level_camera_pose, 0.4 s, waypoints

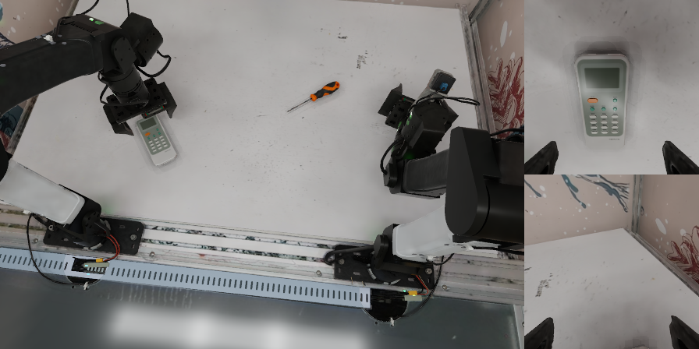R 347 622 438, 39 23 89, 91 5 -41, 93. L -248 643 388, 1 100 1, 88 -1 48, 87. Camera 719, 0 93 38, 100 0 0
R587655360539523589591505459093 L438661347501600501588499548087

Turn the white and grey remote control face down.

L437676343500600499587501549086
